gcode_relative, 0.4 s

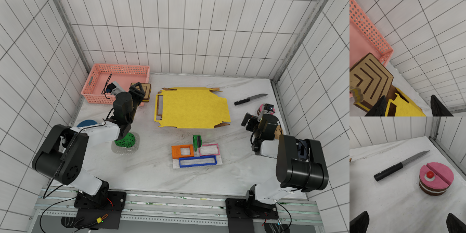R 393 -375 85, 88 -20 -43, -24 -97 -6, 92. L 439 199 207, 99 -4 -14, 10 -53 85, 60. Camera -145 0 856, 56 3 -83, 5 -100 1

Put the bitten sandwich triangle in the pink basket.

T2 G91 G1 X-15.4 Y-17.6 Z-61.3 A-16.2 B0.8 C-0.6 S59.6
